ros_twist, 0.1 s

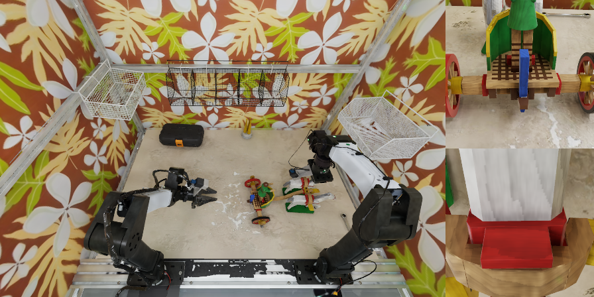R 317 -339 129, 0 -24 -97, 100 -2 0, 17. L 264 100 88, 4 -95 -30, -100 -4 0, 29. Camera -50 65 799, 63 0 -78, 0 -100 0

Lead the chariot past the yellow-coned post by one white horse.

right_twist: {linear: {x: 0.000, y: -0.068, z: 0.000}, angular: {x: 0.05, y: 0.00, z: 0.00}}
right_gripper: {position: 0.000}
left_twist: {linear: {x: 0.000, y: 0.000, z: 0.000}, angular: {x: 0.00, y: 0.00, z: 0.00}}
left_gripper: {position: 0.029}
